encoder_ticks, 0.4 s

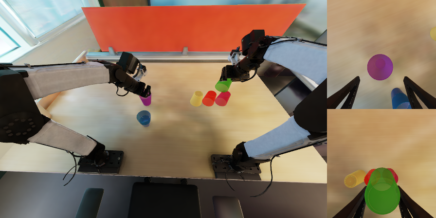R joints -1 91 78 -50 -1 -1, 387 -318 184, 45 0 -89, -1 -100 -1, 61. L joints -25 87 61 -34 2 -1, 339 148 133, 45 -23 -86, -42 -91 3, 94. Camera -86 -1 567, 58 4 -82, 4 -100 -2
2033,3087,2936,1476,2042,2041,61,1767,3038,2740,1664,2066,2034,94

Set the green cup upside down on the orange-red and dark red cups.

2036,3090,2924,1464,2042,2034,55,1768,3045,2725,1665,2051,2044,95
